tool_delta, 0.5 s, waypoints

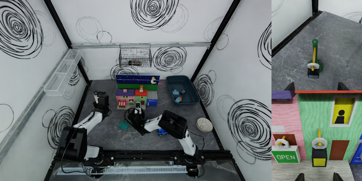R 18 811 484, 3 25 97, 100 0 -3, 37. L -293 737 504, -47 49 73, 84 -2 55, 53. Camera 890, 0 77 64, 100 0 0

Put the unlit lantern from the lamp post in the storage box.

R499501500500500500501 L493498502500499503501
